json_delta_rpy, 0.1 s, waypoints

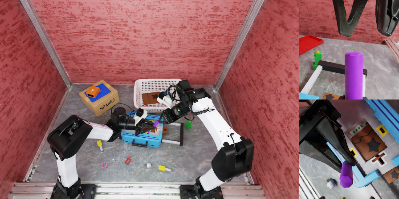R 284 -119 230, 7 57 -82, 66 -64 -39, 39. L 285 -69 162, -1 -100 -9, -99 0 13, 14. Camera -135 -45 882, 64 -1 -77, 1 -100 1

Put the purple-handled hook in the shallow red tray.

{"right": {"position": {"x": 0.6, "y": 11.4, "z": -14.3}, "rotation": {"roll": 0.0, "pitch": -0.2, "yaw": -0.2}, "grip": 0.43}, "left": {"position": {"x": 0.5, "y": -0.1, "z": 1.0}, "rotation": {"roll": -0.3, "pitch": 0.1, "yaw": 0.4}, "grip": 0.00}}
